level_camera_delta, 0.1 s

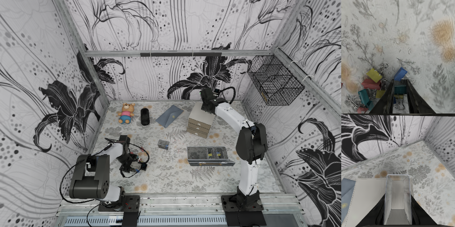R 264 699 642, 31 71 64, 90 0 -44, 38. L -214 864 299, 25 97 -9, -30 -1 -95, 24. Camera 882, 0 76 64, 100 0 0

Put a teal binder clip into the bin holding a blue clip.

R501480488499501499491 L514461514499500500494
